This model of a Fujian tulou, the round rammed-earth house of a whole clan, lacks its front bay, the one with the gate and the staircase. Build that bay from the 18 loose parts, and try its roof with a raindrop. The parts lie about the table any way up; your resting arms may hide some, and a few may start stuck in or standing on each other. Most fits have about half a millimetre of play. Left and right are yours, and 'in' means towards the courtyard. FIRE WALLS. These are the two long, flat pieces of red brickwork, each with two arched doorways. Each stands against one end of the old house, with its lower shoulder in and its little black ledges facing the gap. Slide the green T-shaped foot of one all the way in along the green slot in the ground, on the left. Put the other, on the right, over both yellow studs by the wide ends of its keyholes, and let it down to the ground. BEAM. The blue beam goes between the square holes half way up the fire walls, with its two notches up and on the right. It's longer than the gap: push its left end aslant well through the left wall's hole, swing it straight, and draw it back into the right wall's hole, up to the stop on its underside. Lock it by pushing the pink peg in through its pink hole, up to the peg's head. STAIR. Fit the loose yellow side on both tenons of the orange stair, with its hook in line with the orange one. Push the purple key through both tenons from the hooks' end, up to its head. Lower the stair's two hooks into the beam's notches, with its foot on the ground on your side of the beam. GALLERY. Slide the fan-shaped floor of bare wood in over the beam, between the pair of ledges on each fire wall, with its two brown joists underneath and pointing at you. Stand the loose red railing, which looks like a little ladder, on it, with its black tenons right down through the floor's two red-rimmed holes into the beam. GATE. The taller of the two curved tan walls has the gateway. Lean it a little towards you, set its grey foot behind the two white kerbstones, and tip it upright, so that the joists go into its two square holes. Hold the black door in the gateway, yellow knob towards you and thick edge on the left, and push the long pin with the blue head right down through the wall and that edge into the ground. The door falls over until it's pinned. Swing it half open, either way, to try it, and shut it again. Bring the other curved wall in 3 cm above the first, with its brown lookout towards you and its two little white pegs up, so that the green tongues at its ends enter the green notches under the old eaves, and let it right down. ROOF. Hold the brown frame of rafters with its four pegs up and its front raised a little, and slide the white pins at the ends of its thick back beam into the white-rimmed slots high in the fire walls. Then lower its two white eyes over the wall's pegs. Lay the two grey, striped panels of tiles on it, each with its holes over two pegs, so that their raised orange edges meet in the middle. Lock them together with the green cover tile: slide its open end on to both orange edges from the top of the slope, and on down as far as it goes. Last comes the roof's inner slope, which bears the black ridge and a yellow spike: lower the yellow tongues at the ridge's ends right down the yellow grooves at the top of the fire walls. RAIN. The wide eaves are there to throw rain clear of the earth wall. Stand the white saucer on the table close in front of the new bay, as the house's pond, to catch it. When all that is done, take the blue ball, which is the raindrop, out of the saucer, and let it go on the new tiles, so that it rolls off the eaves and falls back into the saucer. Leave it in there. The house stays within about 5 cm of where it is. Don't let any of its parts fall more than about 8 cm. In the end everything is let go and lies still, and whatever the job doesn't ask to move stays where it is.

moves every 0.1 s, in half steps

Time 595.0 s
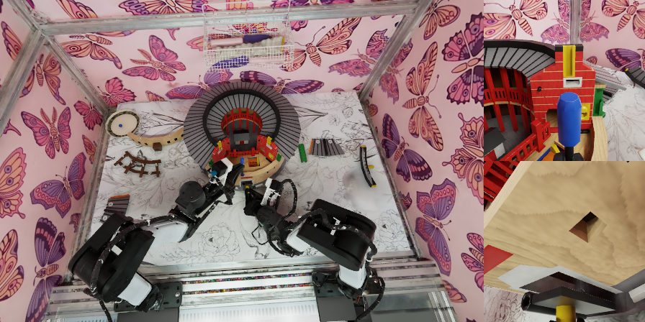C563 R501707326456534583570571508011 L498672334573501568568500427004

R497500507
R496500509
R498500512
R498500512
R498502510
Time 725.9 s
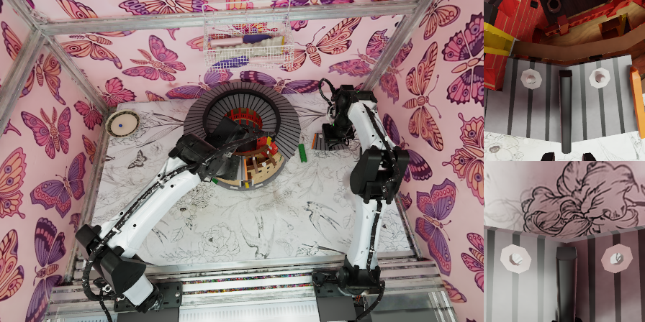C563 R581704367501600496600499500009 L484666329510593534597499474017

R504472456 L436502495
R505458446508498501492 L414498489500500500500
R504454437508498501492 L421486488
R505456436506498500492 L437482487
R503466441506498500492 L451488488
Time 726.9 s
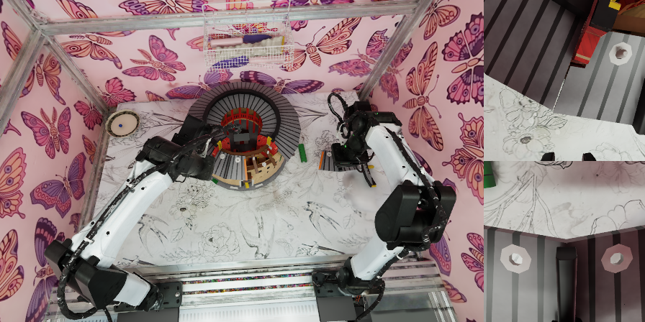C563 R578688339501600502600499502009 L468666329510594534597499474017

R425466467513482505492 L493496491
R443480481511488504492 L493494491
R443480481511490506492 L495494496
R437480479511488506492
R425472472512486507492
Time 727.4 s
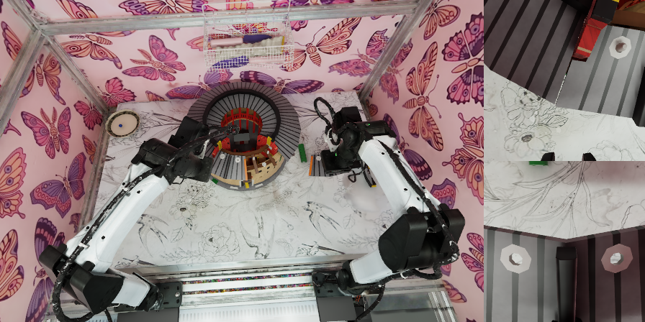C563 R567681332499600509599500512009 L467665328511593534596499474017

R439476481511488506492 L500504500
R441474482511490506492
R437476479511490504492
R435478474511488504492
R428470471514486503492
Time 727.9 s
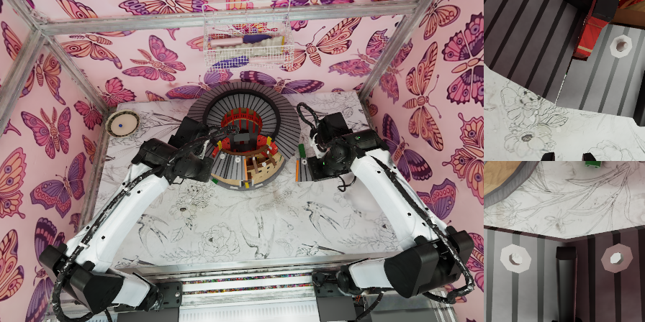C563 R554675326495598517598501522009 L467665328510593534596499474017

R429466473516486504492
R426466474516486504492
R426466474516486504492
R427466477516488502492
R434468482516490502492
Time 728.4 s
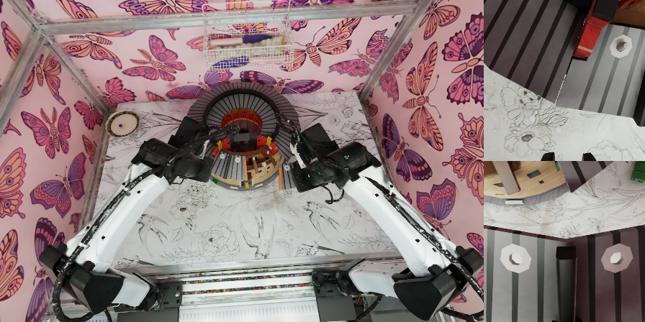C563 R539668319489596525594501535009 L467665328510593534596499474017

R427468496518488504492
R419466510519488505492
R431470519519492507492
R435490537513496505492
R445512550508498501492
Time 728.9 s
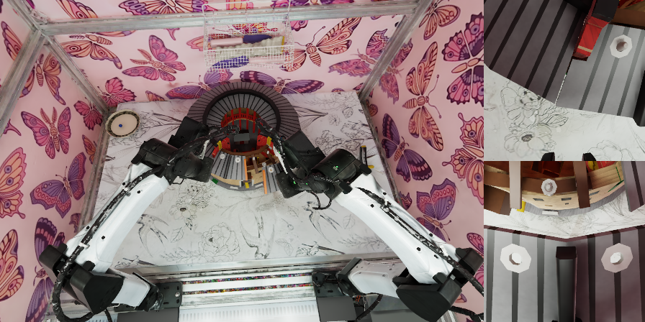C563 R528663317485594530591501542009 L467665328510593534596499474017

R445520556506498500492
R448516549508496501492
R455508545507498503492
R460504543509498504492
R465506542507500503492
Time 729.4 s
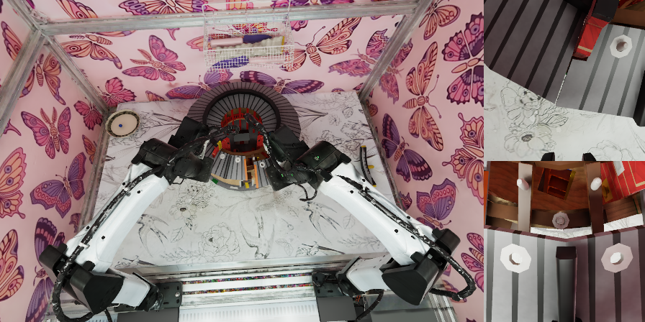C563 R522667322485594530590501543009 L467665328510593534596499474017

R469510537506500502492
R471510538
R471508536506500502492
R471508536506500502492
R472508534506500502492
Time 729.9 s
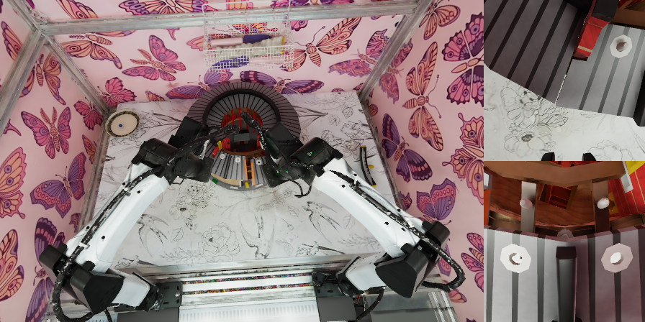C563 R520668325485594530590501543009 L467665328510593534596499474017

R475506531506500502492
R479504526506500500492
R480502525506500500492
R483502523506500502492
R483502523
